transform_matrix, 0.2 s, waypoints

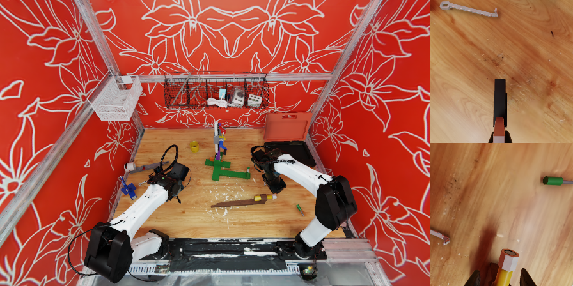R 239 -222 100, -3 -33 -95, -92 -36 15, 34. L 238 287 98, 39 32 -87, 66 -75 2, 6. Camera -138 59 881, 65 1 -76, 0 -100 -1
right matrix: 0.385 -0.923 -0.026 0.239 -0.876 -0.357 -0.325 -0.222 0.291 0.148 -0.945 0.100; gripper: 0.034
left matrix: 0.647 0.657 0.388 0.238 0.575 -0.754 0.317 0.287 0.501 0.018 -0.865 0.098; gripper: 0.006

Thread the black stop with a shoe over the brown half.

right matrix: 0.385 -0.923 -0.025 0.239 -0.875 -0.356 -0.326 -0.222 0.292 0.148 -0.945 0.100; gripper: 0.033
left matrix: 0.717 0.568 0.404 0.233 0.493 -0.823 0.281 0.248 0.493 -0.002 -0.870 0.098; gripper: 0.000
